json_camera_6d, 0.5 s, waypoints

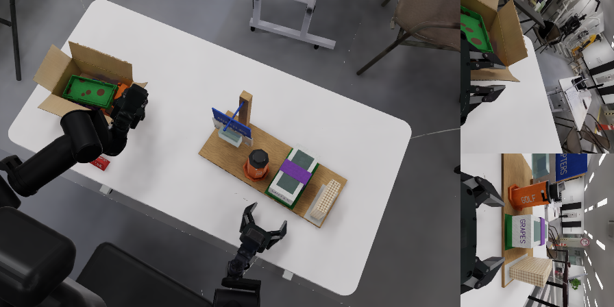R 121 172 1305, 51 -70 50, 85 51 -16, 93. L -279 -174 1319, 11 -62 78, 86 45 24, 32. Camera 1340, 0 -31 -95
{"right": {"position": [0.121, 0.172, 1.305], "rotation": [0.145, -0.507, -0.850, 0.846, 0.509, -0.159], "gripper": 0.093}, "left": {"position": [-0.279, -0.174, 1.319], "rotation": [0.497, -0.644, -0.582, 0.860, 0.451, 0.236], "gripper": 0.032}}

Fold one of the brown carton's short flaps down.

{"right": {"position": [0.121, 0.172, 1.305], "rotation": [0.146, -0.506, -0.850, 0.845, 0.511, -0.159], "gripper": 0.094}, "left": {"position": [-0.292, -0.183, 1.307], "rotation": [0.326, -0.721, -0.611, 0.916, 0.400, 0.015], "gripper": 0.007}}
